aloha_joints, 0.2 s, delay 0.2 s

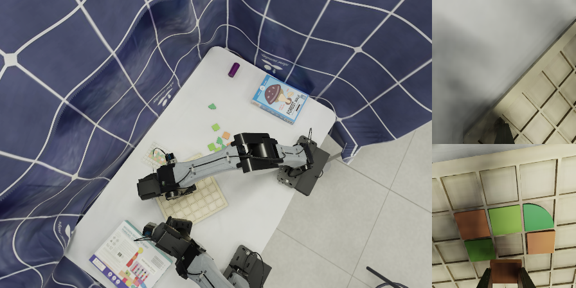R joints 45 131 105 -65 0 83, 305 78 38, -1 -2 -100, -61 -79 2, 24. L joints -3 74 23 -12 5 -25, 259 200 20, 45 -12 -88, 28 -92 26, 0. Camera 158 94 974, 14 -22 -97, -85 -53 0
[-0.053, 1.293, 0.407, -0.205, 0.093, -0.428, 0.00, 0.792, 2.283, 1.829, -1.141, 0.005, 1.451, 0.26]

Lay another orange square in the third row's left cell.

[-0.047, 1.306, 0.388, -0.206, 0.095, -0.422, 0.00, 0.837, 2.342, 1.938, -1.168, 0.004, 1.376, 0.19]
